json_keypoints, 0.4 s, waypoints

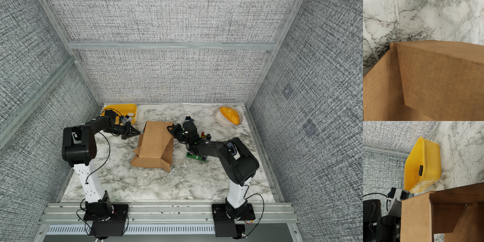R 404 14 159, 65 70 -29, 0 -38 -92, 3. L 416 210 91, 18 -81 -55, 9 -55 83, 0. Camera -125 -52 873, 63 -1 -78, 0 -100 0
{"right": {"points": [326.1, -70.7, 193.5, 404.0, 18.0, 169.6, 404.1, 9.5, 148.8]}, "left": {"points": [394.2, 307.7, 157.0, 416.8, 204.6, 99.1, 415.0, 215.5, 82.4]}}

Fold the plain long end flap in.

{"right": {"points": [326.2, -70.9, 193.5, 404.1, 17.4, 168.4, 404.2, 9.8, 149.9]}, "left": {"points": [351.6, 331.0, 118.2, 372.5, 226.0, 63.0, 371.0, 236.5, 46.1]}}
